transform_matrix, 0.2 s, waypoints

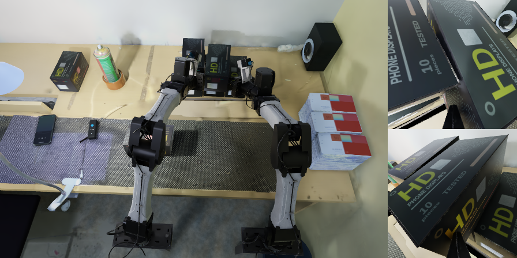R 611 -86 163, 72 60 -35, 53 -80 -28, 0. L 616 34 165, 69 -49 -53, -41 -87 28, 0. Camera -82 33 950, 49 3 -87, 4 -100 -1
right matrix: 0.448 0.533 0.717 0.611 -0.011 -0.799 0.601 -0.086 0.894 -0.277 -0.352 0.163; gripper: 0.000
left matrix: 0.599 -0.405 0.691 0.616 -0.025 -0.872 -0.489 0.034 0.801 0.275 -0.532 0.165; gripper: 0.000

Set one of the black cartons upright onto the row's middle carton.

right matrix: 0.428 0.526 0.735 0.616 -0.017 -0.808 0.589 -0.098 0.904 -0.264 -0.337 0.164
left matrix: 0.577 -0.410 0.707 0.619 -0.018 -0.871 -0.490 0.044 0.817 0.270 -0.510 0.169
